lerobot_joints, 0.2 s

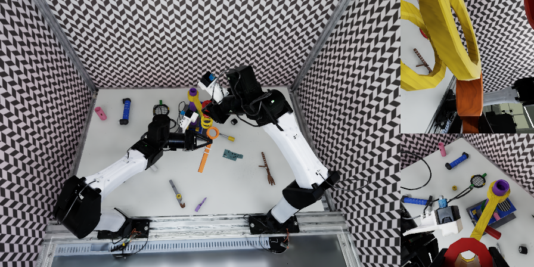R joints 34 97 122 -68 -13 -12, 333 -33 374, 46 58 -68, 78 -62 1, 42. L joints -34 84 54 15 54 -58, 255 -34 268, 1 -99 -15, -33 -14 93, 16. Camera -92 19 943, 49 -3 -87, -3 -100 2
{"right_j1.pos": 34.2, "right_j2.pos": 97.0, "right_j3.pos": 121.6, "right_j4.pos": -67.6, "right_j5.pos": -12.9, "right_j6.pos": -12.3, "right_grip.pos": 44, "left_j1.pos": -34.1, "left_j2.pos": 83.5, "left_j3.pos": 53.5, "left_j4.pos": 15.4, "left_j5.pos": 53.6, "left_j6.pos": -58.0, "left_grip.pos": 17}

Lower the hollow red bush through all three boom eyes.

{"right_j1.pos": 34.2, "right_j2.pos": 97.0, "right_j3.pos": 121.6, "right_j4.pos": -67.6, "right_j5.pos": -12.9, "right_j6.pos": -12.3, "right_grip.pos": 0, "left_j1.pos": -33.4, "left_j2.pos": 84.1, "left_j3.pos": 54.0, "left_j4.pos": 15.0, "left_j5.pos": 54.1, "left_j6.pos": -57.9, "left_grip.pos": 0}
